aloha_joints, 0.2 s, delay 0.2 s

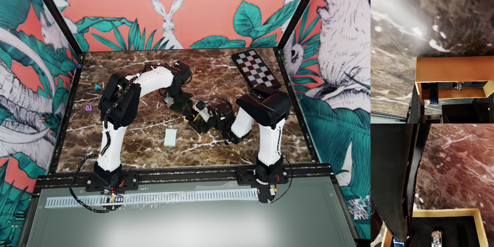R joints 36 113 21 65 -17 -7, 286 -46 19, 54 71 -45, 79 -61 0, 75. L joints -38 123 94 -58 28 -91, 276 -17 60, -27 -40 -88, 80 -60 3, 16. Camera -182 27 844, 47 -3 -88, -5 -100 1
[-0.667, 2.149, 1.642, -1.017, 0.492, -1.596, 0.16, 0.624, 1.977, 0.365, 1.141, -0.292, -0.128, 0.78]

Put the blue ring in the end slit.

[-0.657, 2.175, 1.646, -1.007, 0.496, -1.578, 0.17, 0.624, 1.977, 0.365, 1.141, -0.292, -0.128, 0.76]
